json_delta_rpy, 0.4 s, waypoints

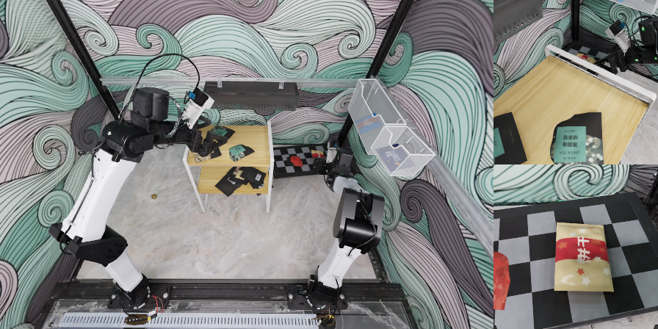R 507 -419 138, 85 -6 -52, -7 -100 0, 84. L 339 29 464, 51 -76 -41, -83 -56 1, 89. Camera -133 -61 873, 65 0 -76, 0 -100 0

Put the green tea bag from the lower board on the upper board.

{"right": {"position": {"x": 0.0, "y": 0.1, "z": 0.0}}, "left": {"position": {"x": 10.6, "y": -2.7, "z": -13.3}, "rotation": {"roll": 1.7, "pitch": 1.2, "yaw": 1.0}, "grip": 1.00}}
